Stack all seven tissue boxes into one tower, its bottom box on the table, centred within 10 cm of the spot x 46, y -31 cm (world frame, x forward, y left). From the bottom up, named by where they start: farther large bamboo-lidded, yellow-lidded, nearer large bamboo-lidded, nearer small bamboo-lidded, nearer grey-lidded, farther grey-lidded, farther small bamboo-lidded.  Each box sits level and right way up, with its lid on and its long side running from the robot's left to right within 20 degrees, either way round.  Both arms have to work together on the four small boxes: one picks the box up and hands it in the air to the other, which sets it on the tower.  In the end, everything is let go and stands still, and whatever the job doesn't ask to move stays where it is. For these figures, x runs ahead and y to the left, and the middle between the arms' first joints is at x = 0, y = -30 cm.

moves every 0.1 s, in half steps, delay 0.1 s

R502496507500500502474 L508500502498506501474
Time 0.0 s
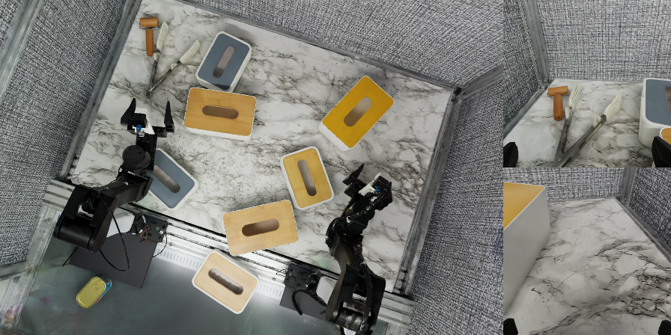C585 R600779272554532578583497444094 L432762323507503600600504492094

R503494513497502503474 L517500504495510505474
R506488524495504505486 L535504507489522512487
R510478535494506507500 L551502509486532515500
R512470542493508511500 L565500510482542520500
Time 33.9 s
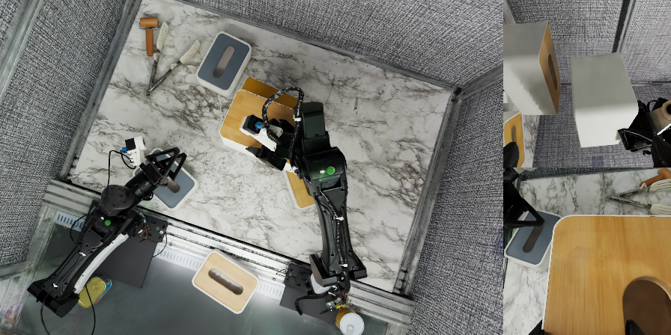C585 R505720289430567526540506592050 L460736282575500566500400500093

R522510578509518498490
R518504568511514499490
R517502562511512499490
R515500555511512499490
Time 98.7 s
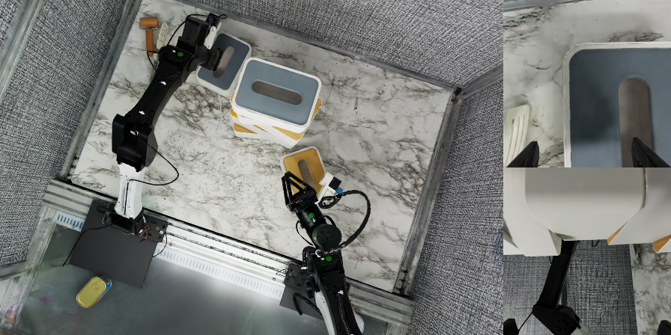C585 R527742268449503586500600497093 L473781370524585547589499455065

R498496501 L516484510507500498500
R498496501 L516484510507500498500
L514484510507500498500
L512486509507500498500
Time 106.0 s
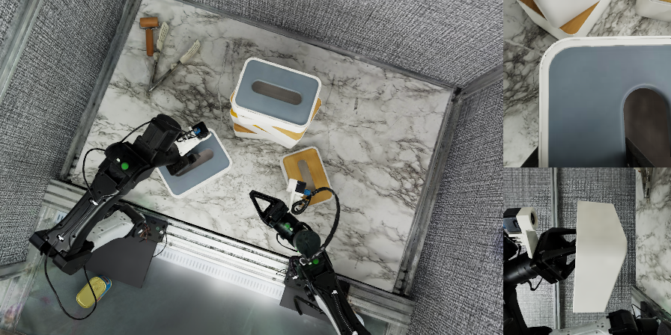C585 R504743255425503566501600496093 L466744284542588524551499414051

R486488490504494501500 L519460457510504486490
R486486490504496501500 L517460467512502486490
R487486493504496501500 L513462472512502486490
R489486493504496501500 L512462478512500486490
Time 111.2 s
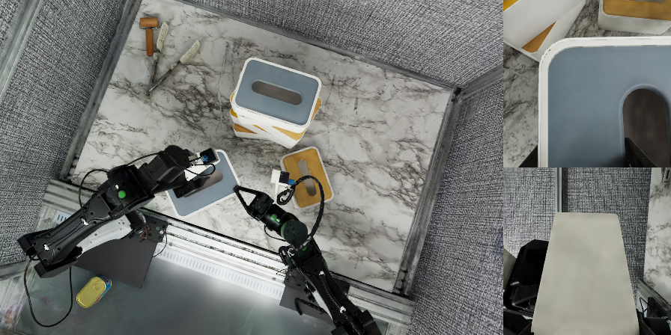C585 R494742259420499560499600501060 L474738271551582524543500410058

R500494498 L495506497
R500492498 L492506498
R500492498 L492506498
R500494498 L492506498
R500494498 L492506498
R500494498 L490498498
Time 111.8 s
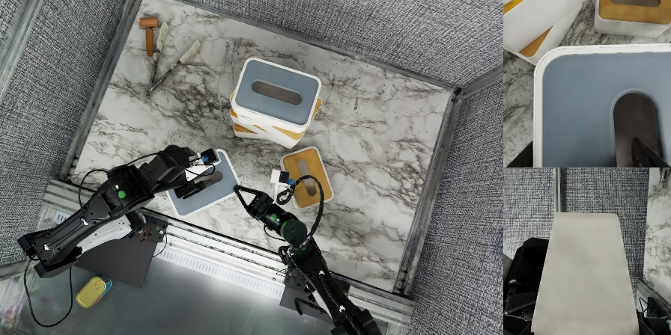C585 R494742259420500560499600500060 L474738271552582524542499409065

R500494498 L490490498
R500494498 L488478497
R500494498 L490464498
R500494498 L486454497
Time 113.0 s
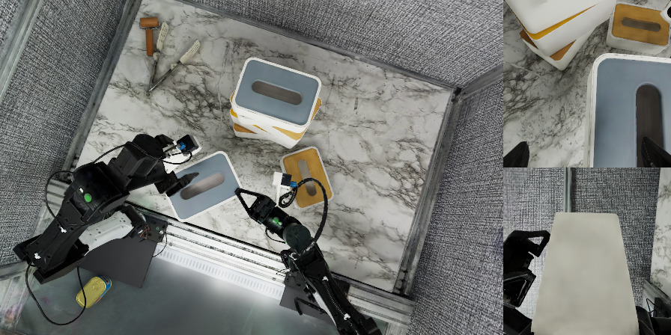C585 R495737256420495559497600504060 L466718275553579531554497416086

R525508465484506483490 L473496567496454474500
R529502466484510482490 L474498572497454472500
R533490469485512484490 L475498574499454471500
R538472472489516485490 L474498578502454469500
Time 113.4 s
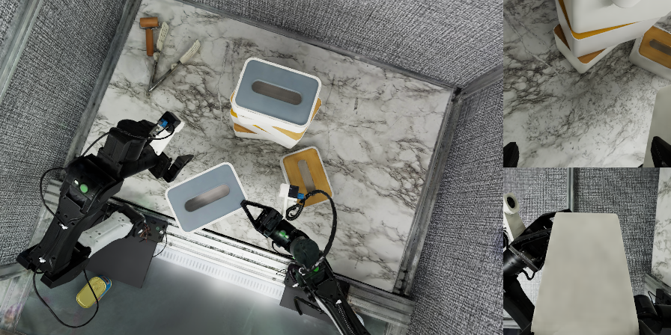C585 R499731249420498560499600502060 L460720286550576540572489432093

R541464477491518487490 L472500578502454468500
R530486489491516487490 L482492555502468474500
R530484497491518487490 L485488550504472476500
R532478502493522488490 L486488548506474477500
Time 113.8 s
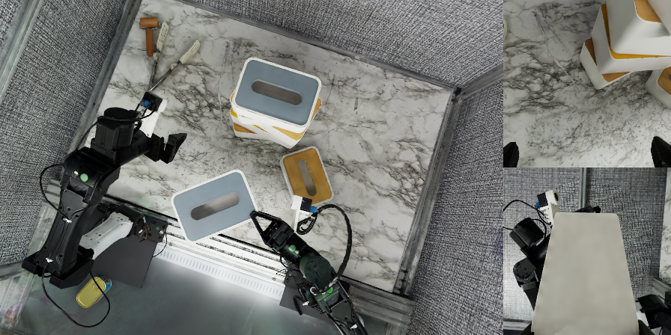C585 R505721243424496565498600504060 L454722296548572550583480449093

R539462502494524490490 L479498552504472476500
R542444504500526494490 L474502553504470476500
R543432509501528496490 L474498553506470477500
R542430515501530496490 L472496553506470477500
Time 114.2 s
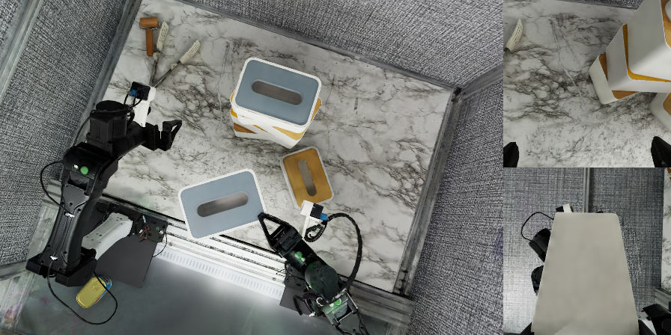C585 R510712242431497572499600504060 L450725303546569556588473461093

R529460516498522493490 L482490539507478481500
R527468525496524493490 L480492540507476479500
R527468534494528490490 L476496546505474479500
R529456538496532493490 L466502551505472479500
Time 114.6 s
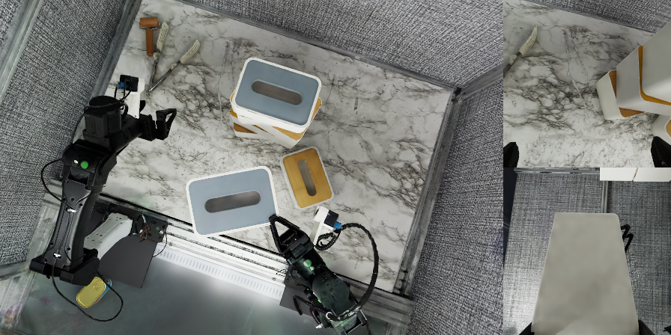C585 R515700243439492579497600508060 L446726309544566562590466472093

R532442545499534496490 L464502551505472479500
R533440550501538496490 L467508547503474480500
R530446553499536496490 L472510545502476482500
R529456565497540495490 L476512539502480484500
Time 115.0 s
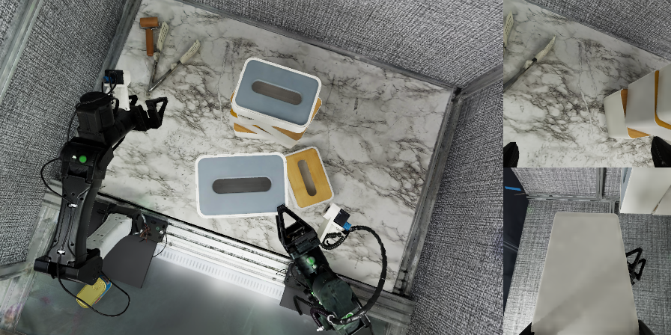C585 R519689249451490587497599509060 L440728315539562567590460485093

R529462573495542495490 L479514534501482488500
R527474565495538495490 L483510525501486490500
R527482573493538496490 L491504518502492492500
R527488581493540496490 L494500515501494494500
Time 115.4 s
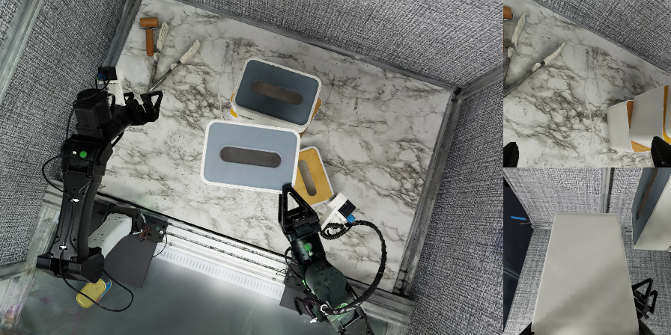C585 R520683259466492594498600508060 L437731319537561570589456492093

R528484569495536497490 L497500512501496496500
R529490573496538499490 L499500510
R531496574496538499490 L499500510
R527496571496536501490 L498498510
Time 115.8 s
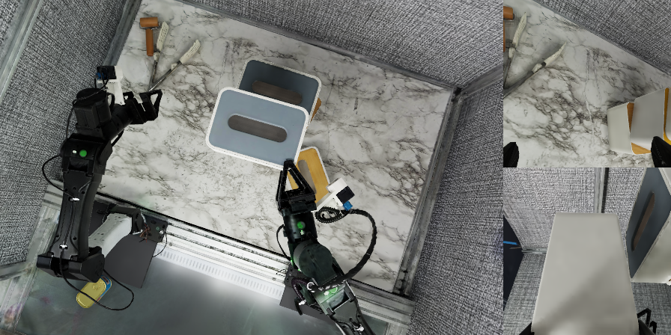C585 R522682270482496598500600504060 L437731319537561570589455493093

R525500566496532501490 L498498508
R522502553498528501490 L499498506
R522500545498524501490
R521498540500520502490
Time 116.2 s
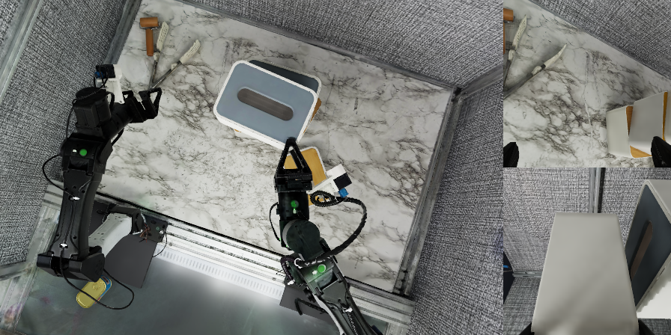C585 R523683280495499600502600502060 L436731320537560571589454493093

R518498534500516502490
R515500529500514500490
R512500526498512500490
R510500525498512500490
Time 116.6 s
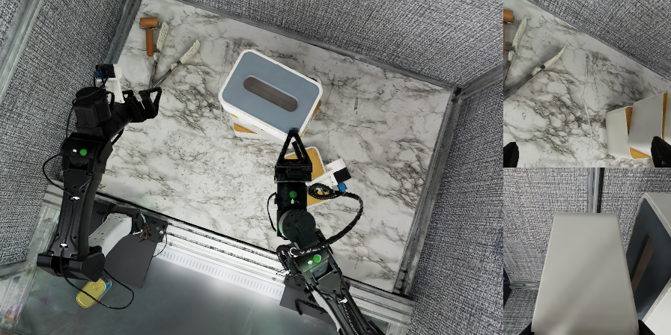C585 R525684284501499600502600501060 L436730320537560571588454494093

R510502527498510500490
R510506527496510499490
R509506523496508499490
R508502517498508500490
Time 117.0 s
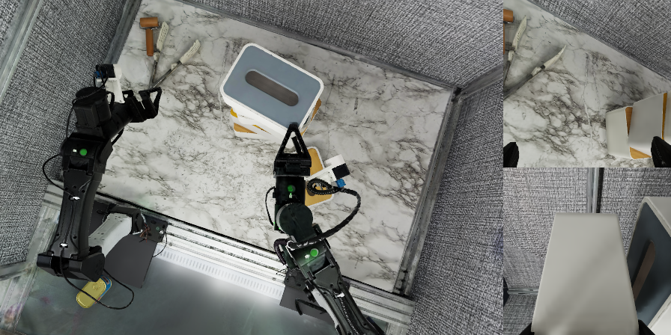C585 R525684287503499600502600501060 L436730320537560571588454494093

R508502510498506500490
R508502510498506500490
R508502510498506500490
R508502510
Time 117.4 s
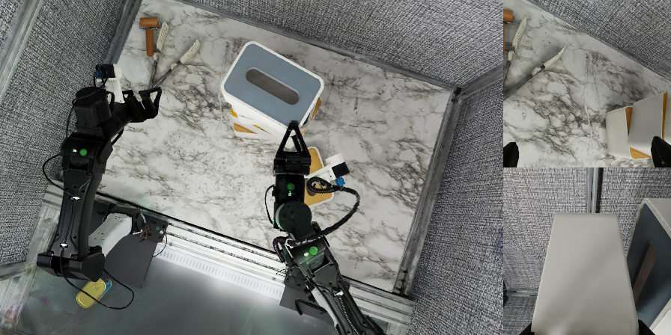C585 R525684287504499600502600501060 L436730320537560571588454494093

R506502508
R505504505
R503502503
hold
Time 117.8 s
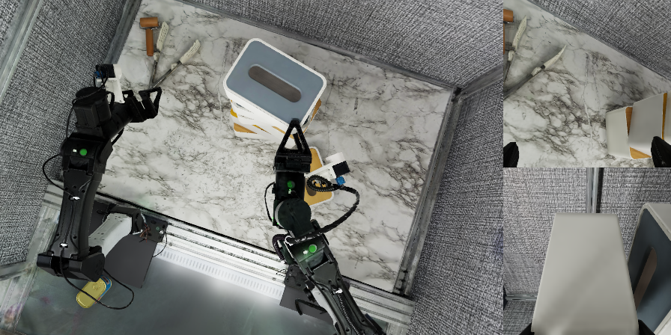C585 R526684288506499600502600500060 L436730320537560571588454494093

hold
R498504500
R498506500
R498506500
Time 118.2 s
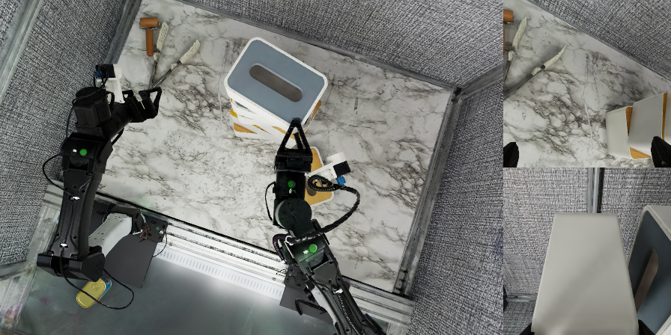C585 R526684289507499600501600501060 L436730320537560571588454494093

R498504500
R498504500
hold
hold
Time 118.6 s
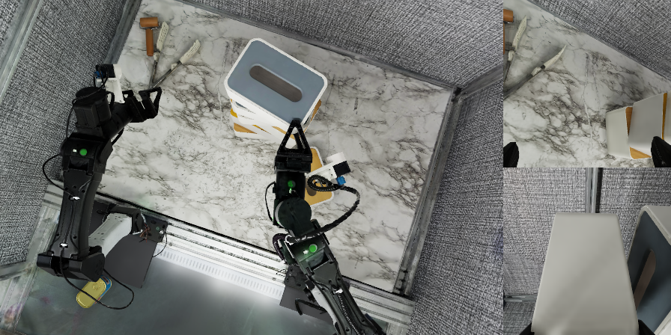C585 R526684289507500600502600500060 L436730320537560571588454494093

hold
R503512497498500500490
R510524494496500501490
R513536491493500502490
R515542489493502502490
R513536489
R509530490
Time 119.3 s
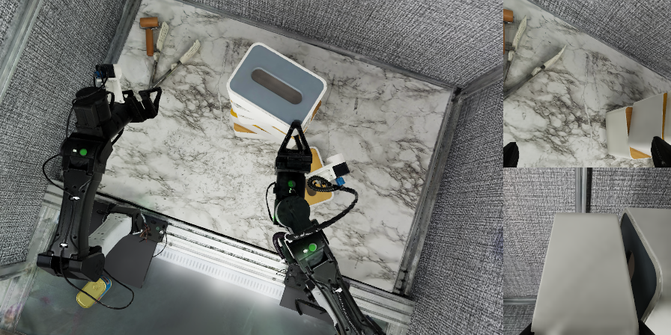C585 R527690288508504600502600496060 L436730320537560571588454494093

R509522490
R508518492
R508516494
R505514495
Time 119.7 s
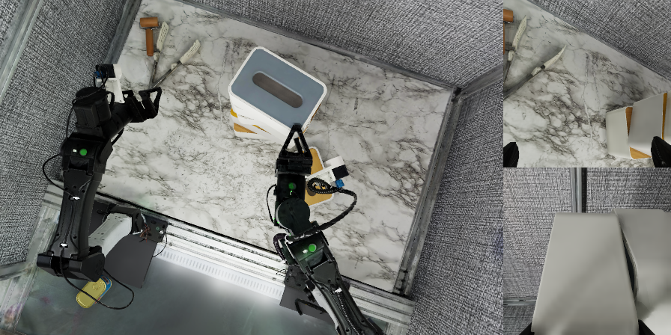C585 R527692288508503600500600497060 L436730320537560571588454494093

R505512495499500498535
R505510495499500498535
R505512495499500498524
R505520497495500495500
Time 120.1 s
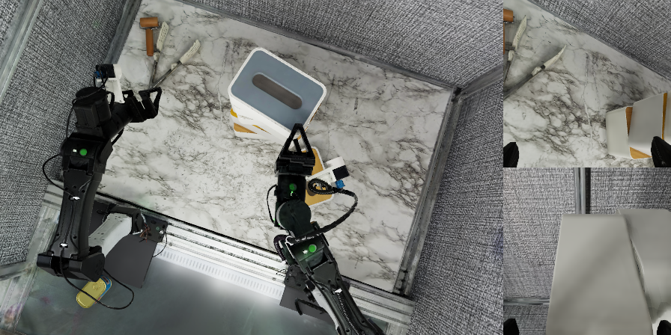C585 R527691287508501600498600499093 L436731320537560571588454494093

R502526500493500494500
R501524504493500494500
R499512496495500495500 L505502497501500496500
R497502489495498495500 L511504497501502494500
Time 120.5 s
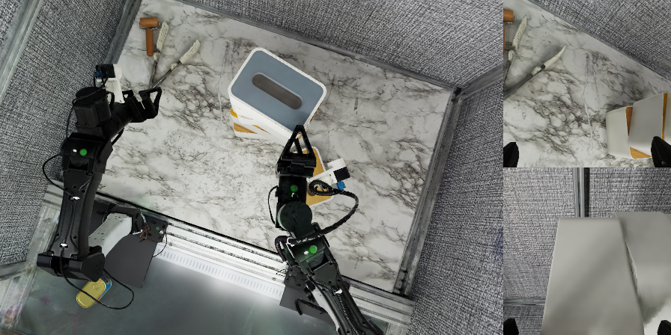C585 R528692287508501600499600499093 L436731320537560571588454494093

R495500478 L520504493501504490500
R496498468 L529494493503506486500
R496500458 L542488490505508481500
R492504451 L549484486506510477500
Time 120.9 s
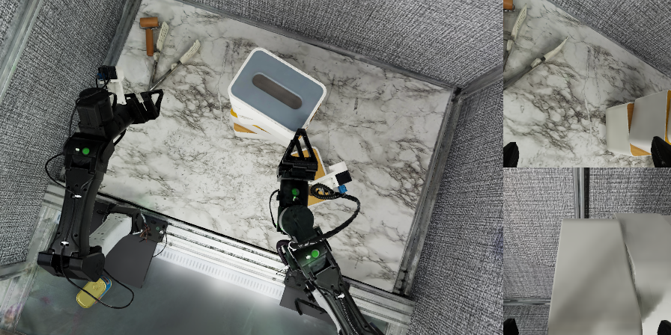C585 R529691284508501600499600499093 L437735320538562569587451496093

R492512442494502492500 L559482480507512471500
R494518434492502490500 L563480479508512469500
R495536437487494476500 L566480477506512467500
R498550444484486465500 L566480477506512467500
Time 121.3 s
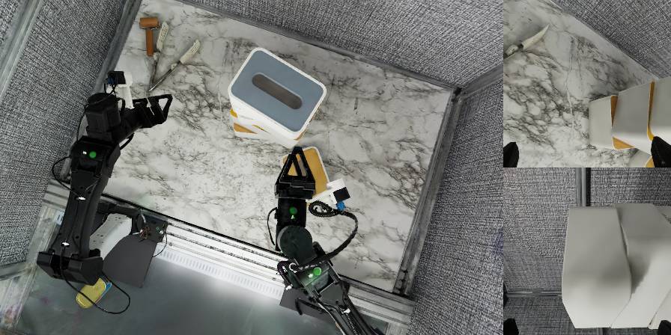C585 R527691274505501600500600499093 L444737317547559566581442495093

R498562460480482456471 L562480476506512468500
R490570473479476451471 L562478476506514468500
R485576486477472451484 L562476474506514468500
R487580493478472449500 L560476474504514466500
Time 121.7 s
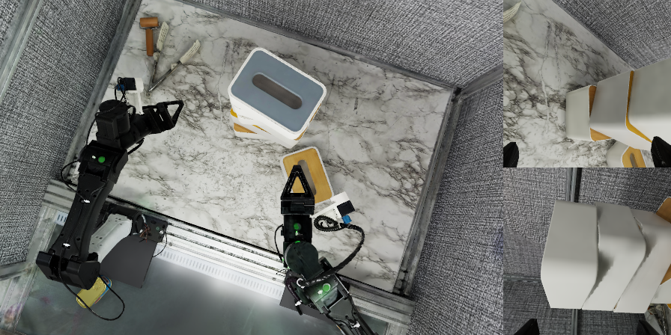C585 R528699267498509600519598492065 L453739313558553562571430493093

R492576498477472451500 L559476472504514466500
R492576498479470451500 L559474472504514466500
R494574500481470454500 L559472470504516468500
R493576502481468454500 L559472470504516468500
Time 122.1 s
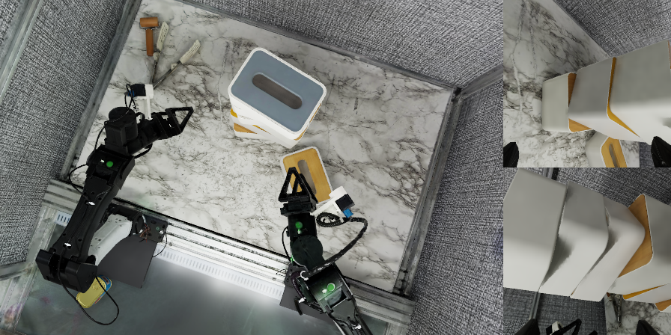C585 R530709267491518598538592486065 L460741309567548557562422493093

R495574505481468454500 L555470469504516468500
R495572505481468454500 L554472466504516466500
R497574505481468454500 L554470466504516466500
R499578506481468454500 L552468466504516466500
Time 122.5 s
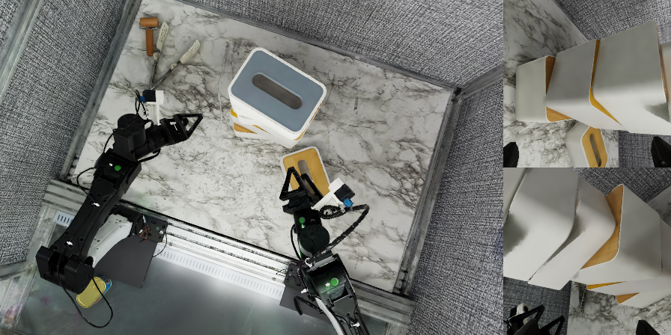C585 R532719268485529594557580484065 L467743305575541552552415492093

R502582509480466456500 L552464466504516468500
R504584509480466456500 L549464463504516468500
R506582510480466456500 L547464462504516468500
R506578508482464458500 L545464462502516468500
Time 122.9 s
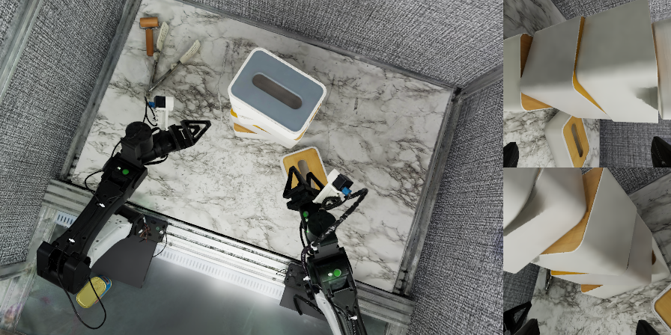C585 R536730270482541589574566485065 L473744300582533546541409493093

R511578507482464458500 L543464461502516469500
R515580508482464458500 L542462463502516469500
R515582506482462458500 L538464462503516470500
R517582506481462460500 L538468462501516471500
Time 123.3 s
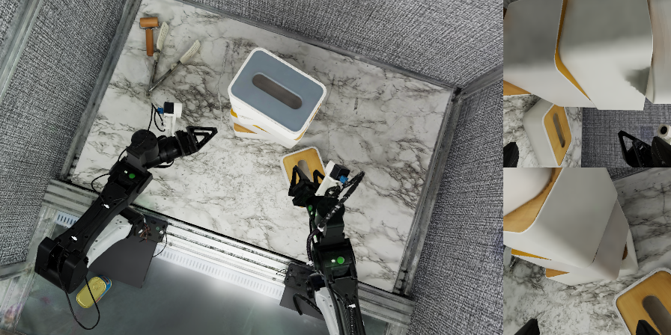C585 R540741271480553583587548490065 L479744296588525540529405495093

R519582505483460461500 L536470462501516473500
R522582503483460463500 L536470464501516473500
R524582504483460463500 L534472463501516473500
R524582504483460463500 L532474463498516475500
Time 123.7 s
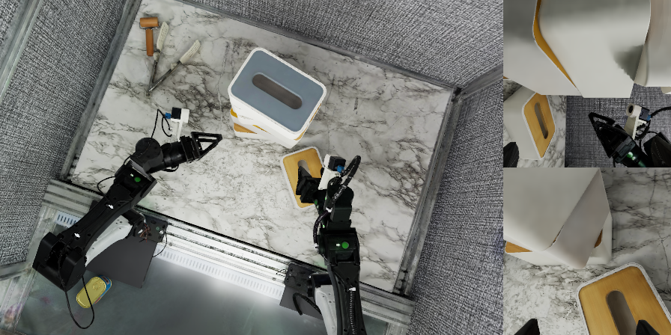C585 R546753273480564574595531499065 L483743291592517534519402497093

R524582504484458465500 L530474462500516475500
R524582502484458467500 L528472462500516475500
R513558499487468476500 L520474470502512482500
R508552500489468479500 L517474473502510484500
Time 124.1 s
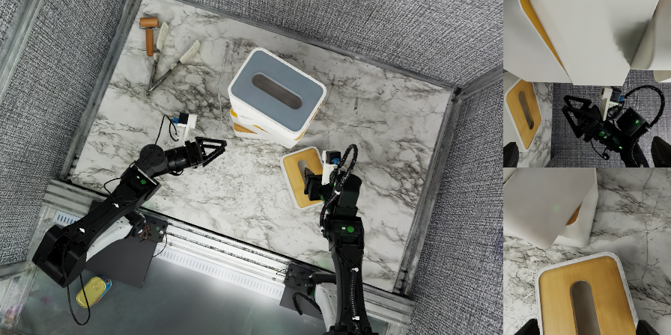C585 R552765274481573565598515512065 L487744286595511528511401500093

R506548500490470481500 L514474477504510484500
R512552501488474483500 L515480475501510486500
R506538501490480489500 L511484480502508490500
R501530502494482492500 L511484480502508490500
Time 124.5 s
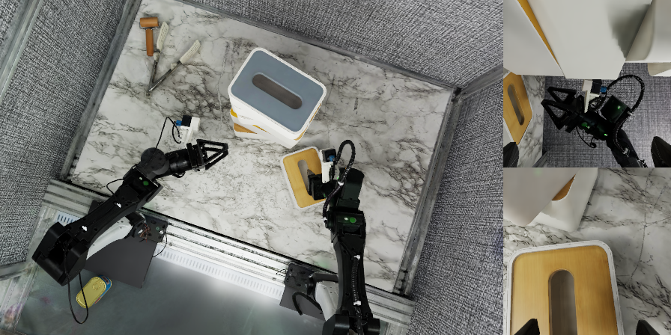C585 R555772275482578560597506523065 L489743284596507526506400502093

R500526502493484494500 L511484482504508491500
R499526504493486494500 L511486482504508491500
R499526504493486494500 L509488482504508493500
R499520506495488497500 L509486482504508493500
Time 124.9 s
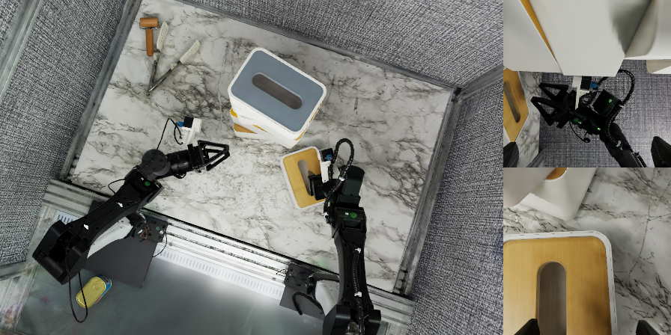C585 R556777274482581555596502529065 L490743283597505525504400503093

R500516506497490497500 L509488482504508493500
R500516508496492499500 L509490480504508493500
R498514510496492499500 L509492480503508495500
R496512507496492499500 L508490484503508495500
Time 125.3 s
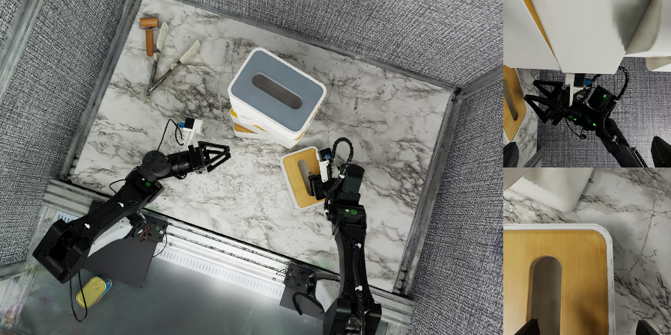C585 R557779274482583553595500532065 L490743283597504524503400503093

R496504507 L508486485503506495500
R496498509 L505486487503506495500
R496496509 L505486487505506495500
R496496509 L505486489505506495500
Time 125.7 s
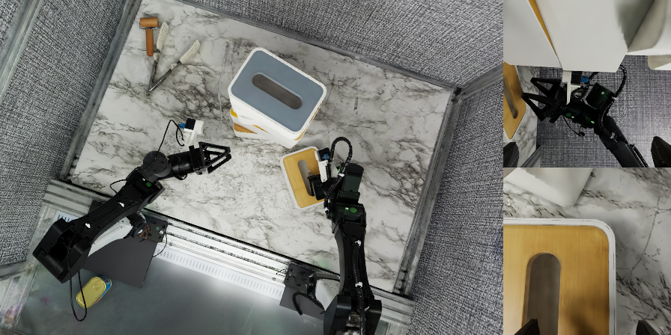C585 R557781274482584552594500533065 L490743282597504523503400504093

R496496509 L505488489505504495500
R496498507 L502492492
R495498503 L501496496
R496500499
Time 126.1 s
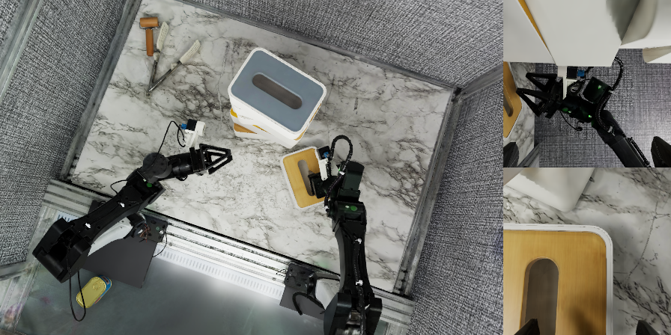C585 R557780276481583552594500534065 L491742281598501521501400502093

R497500497
R499502498
hold
hold
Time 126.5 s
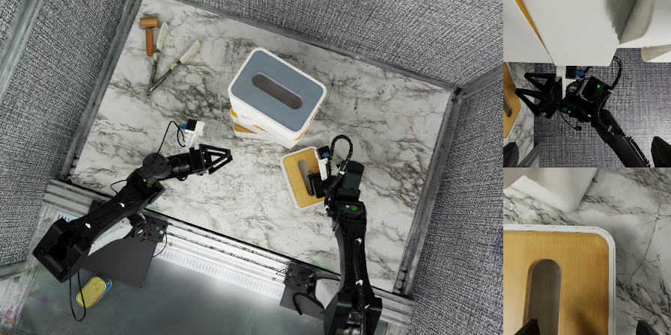C585 R557780276480583552594501535065 L491741281598501521501400501093

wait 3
R500514502500502500500
R499526504
R499540506500504502500
R499552504
R498556500
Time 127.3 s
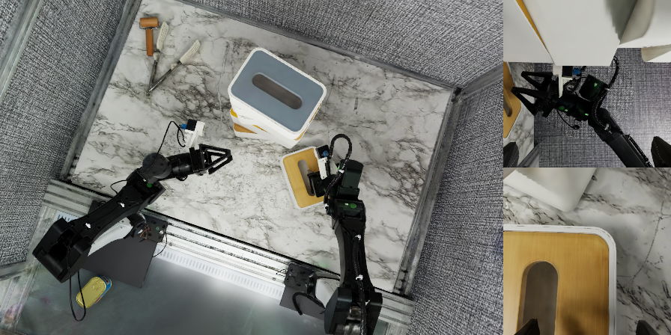C585 R557783276480584551594501535065 L491741281598501521501400501093

R498550500
R498540501
R498534501
R498524501
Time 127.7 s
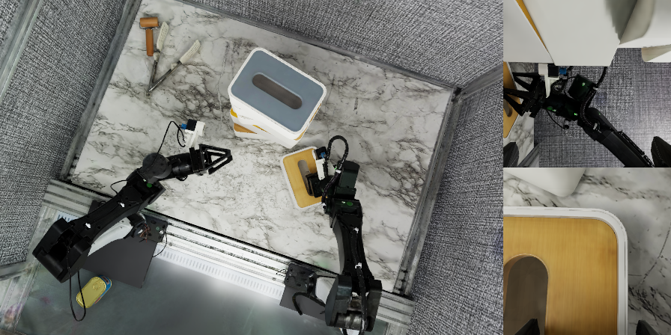C585 R557790276480584550594501535065 L491741281598501521501400501093

R498516500
R498508500501504502467
R497508495501504502467
R498510493500504502483
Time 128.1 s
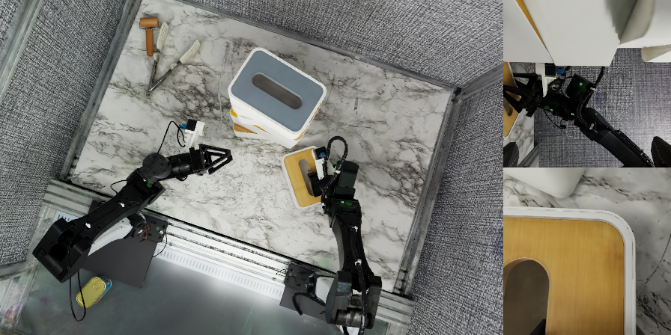C585 R557792277480583551594501535050 L491741281598501521501400501093

R498510493500504502483
R498510493500502502483
R500510494
R501494486 L503500495500502500500
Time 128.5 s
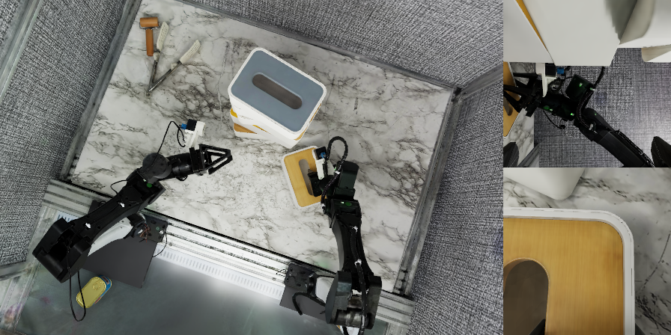C585 R557792277480583552594501534049 L491741281598501521501400501093

R503480478 L505500487500504500500
R508462469 L509502480500506500500
R514442462 L511502474500508500500
R508430451494500500490 L513500472500510500500
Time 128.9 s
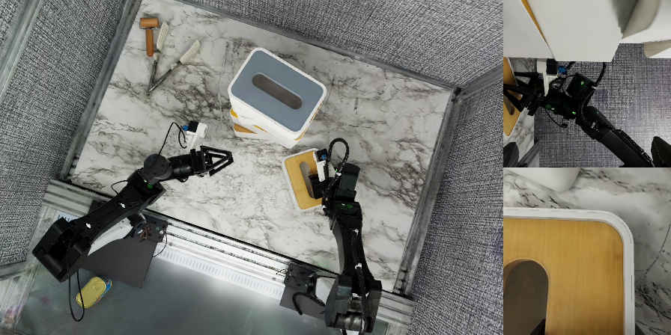C585 R558791274480584550594502533049 L492742279598501518501400502093

R499422440492500500490 L514496470500510500500
R494432451492498500490 L510496476500508500500
R486422457 L511496472500510500500
R481416462499500498490 L512494470500510498500
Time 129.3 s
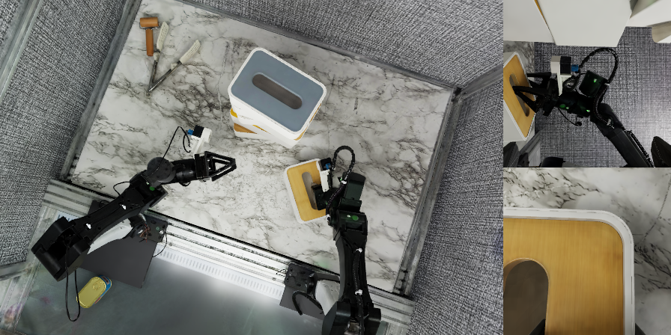C585 R558783265480587545595505531049 L494743275599502513502400502093

R477406459 L513492466502512499500
R468396463 L513492464502512499500
R464398464505502497490 L511492464502512499500
R459400465 L512492460500514498500
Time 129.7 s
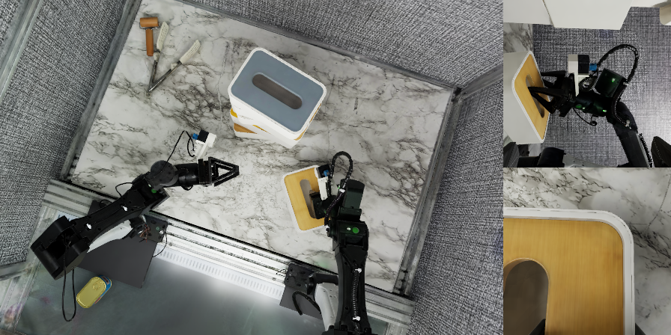C585 R554773259481588544595504532049 L496743270600502508502400502093

R474424473 L509492471500510498500
R475424477504504499490 L507492473500510498500
R470420478505504497490 L507492473500510498500
R456404477509502498490 L510492468500510498500
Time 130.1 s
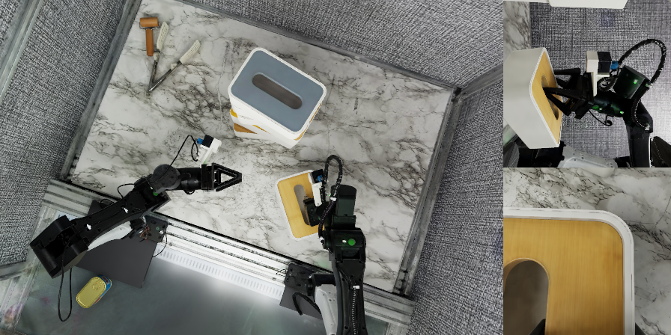C585 R549764254482588543595504532049 L498743265600502503502400502093

R469414486511504499490 L508492475500508498500
R472416487512504501490 L505492479500508498500
R476426488512504501490 L504492484
R469424490512500501490 L507492481500506498500
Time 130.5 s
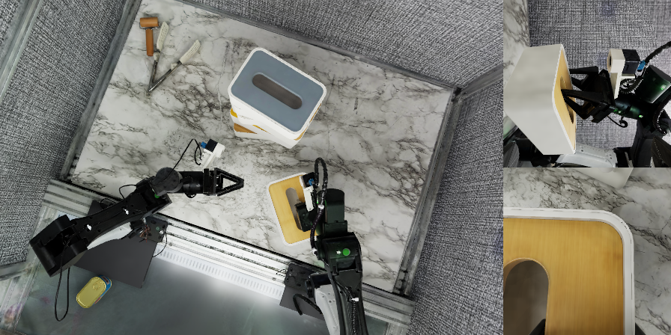C585 R542754252482588544594502534049 L499743262600502498502400502093

R473424493514500501490 L507492481500506498500
R483432496514502501490 L503492488
R486442499514502501490 L502492492502504499500
R488448499514502501490 L504492493
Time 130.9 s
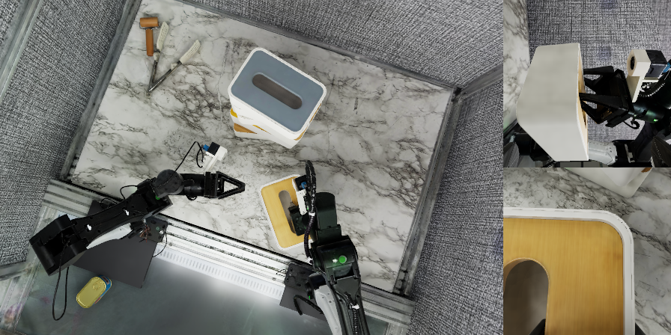C585 R538748250481587545593502536049 L500743259600502496502400502093

R487448501514500501490 L504492491
R489446503516500502490 L504490491
R488446505516500502490 L504490491500504498500
R488448505516500504490 L504490493
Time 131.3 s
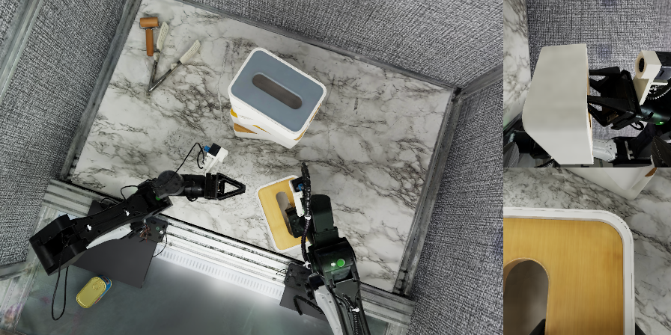C585 R536746250481587546593501537049 L500743258600502494503400502093

R488448505516498504490 L504490493
R492454506514500503490 L503490495
R494458507514500503490 L503490497
R497462505512502503490 L502490499
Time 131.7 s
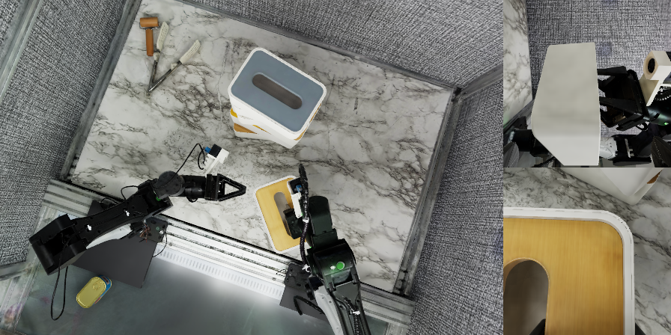C585 R534744249480586547593501538049 L501743257600502493503400502093

R496464507512502501490 L502490499
R496464507512500501490 L502490499
R498464508514500503490 L502490500
R500468508512502503490 L502490500
